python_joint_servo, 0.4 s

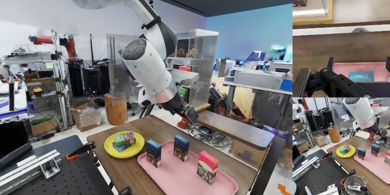R joints 33 30 -35 -120 126 165 68, 647 -63 177, 67 2 -75, -2 -100 -4, 86. Camera 230 -364 427, 58 75 -32, 79 -61 0
arm.servo_j([0.584, 0.516, -0.618, -2.097, 2.194, 2.885, 1.189])
arm.gripper.move(0.086)

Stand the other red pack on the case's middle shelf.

arm.servo_j([0.531, 0.516, -0.684, -2.184, 2.230, 2.724, 1.062])
